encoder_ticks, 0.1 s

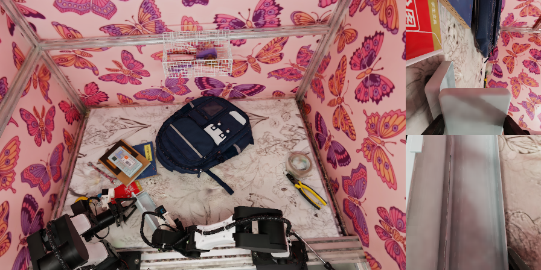R joints 84 108 54 2 20 48, 101 125 23, 40 53 -75, 55 -79 -27, 67. L joints 32 79 12 -16 75 -7, 199 235 60, 53 -81 -25, 15 -20 97, 59. Camera -96 -45 983, 54 -1 -84, -5 -100 -3
3007,3282,2665,2067,2281,2595,67,2413,2948,2183,1861,2905,1970,59

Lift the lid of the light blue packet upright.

3007,3282,2665,2067,2279,2595,64,2410,2943,2180,1865,2891,1969,56
